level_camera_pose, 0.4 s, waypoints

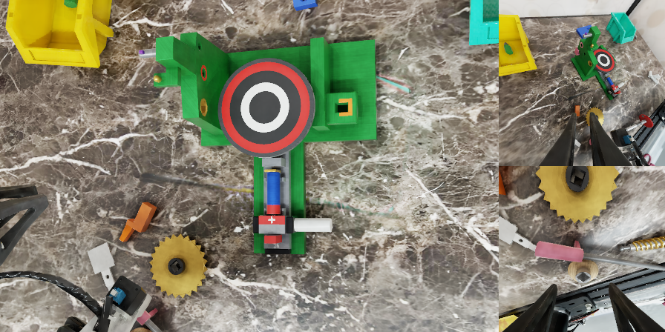R -375 637 -181, 0 100 0, 89 0 -46, 71. L -406 491 8, 52 71 48, 83 -28 -49, 19. Camera 692, -31 95 8, 95 32 0
R406659205500600500589500454071 L399623252552571548583472451019

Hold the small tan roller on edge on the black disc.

R406664205500600500589500454072 L399623252552571547583472451019
